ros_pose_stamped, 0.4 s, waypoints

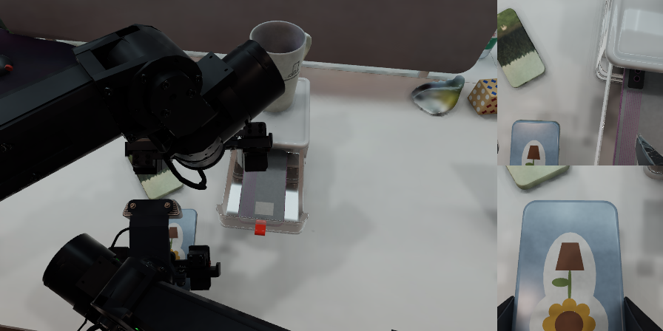R 269 105 69, 65 8 -76, 14 -99 2, 74. L 367 54 207, 49 11 -87, 19 -98 -2, 87. Camera 74 -48 601, 58 8 -81, 14 -99 0
right_pose: {position: {x: 0.2690, y: 0.1047, z: 0.0694}, orientation: {x: -0.935, y: -0.070, z: -0.347, w: 0.015}}
right_gripper: {position: 0.0744}
left_pose: {position: {x: 0.3672, y: 0.0538, z: 0.2072}, orientation: {x: -0.962, y: -0.088, z: -0.256, w: 0.035}}
left_gripper: {position: 0.0871}

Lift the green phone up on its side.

right_pose: {position: {x: 0.2340, y: 0.0681, z: 0.1833}, orientation: {x: -0.913, y: -0.130, z: -0.386, w: 0.036}}
right_gripper: {position: 0.0546}
left_pose: {position: {x: 0.4068, y: 0.1267, z: 0.1683}, orientation: {x: -0.953, y: -0.182, z: -0.235, w: 0.057}}
left_gripper: {position: 0.0878}
